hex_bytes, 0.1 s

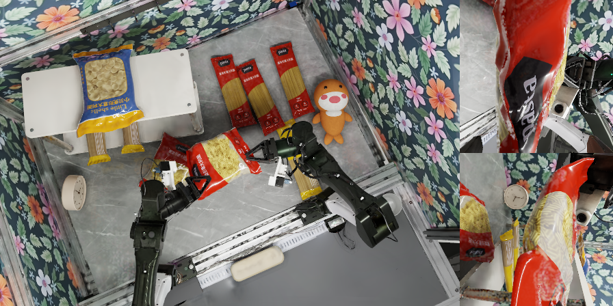R 56 1267 229, -97 12 -22, -11 -99 -4, 18. L -84 1227 140, 73 45 51, 39 -89 22, 82. Camera 1524, 0 98 19, 100 0 0

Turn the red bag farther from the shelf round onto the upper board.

8018057FE7FC7FC7F7E187FD80080A800800800227
